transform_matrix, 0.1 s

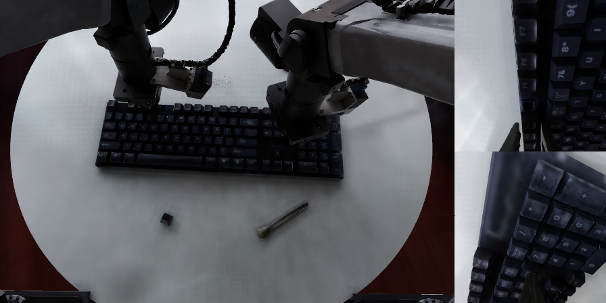R 301 -114 42, -1 0 -100, -95 -32 1, 0. L 360 133 44, -3 1 -100, -100 5 3, 23. Camera 59 -8 549, 38 0 -93, 1 -100 0
right matrix: 0.317 -0.949 -0.010 0.301 -0.949 -0.317 -0.001 -0.114 -0.002 0.009 -1.000 0.042; gripper: 0.000
left matrix: -0.055 -0.998 -0.027 0.360 -0.998 0.054 0.013 0.133 -0.012 0.027 -1.000 0.044; gripper: 0.023

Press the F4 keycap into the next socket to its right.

right matrix: 0.311 -0.950 -0.013 0.303 -0.950 -0.311 -0.005 -0.112 0.000 0.014 -1.000 0.016
left matrix: -0.061 -0.998 -0.012 0.362 -0.998 0.061 0.011 0.134 -0.011 0.013 -1.000 0.041; gripper: 0.022
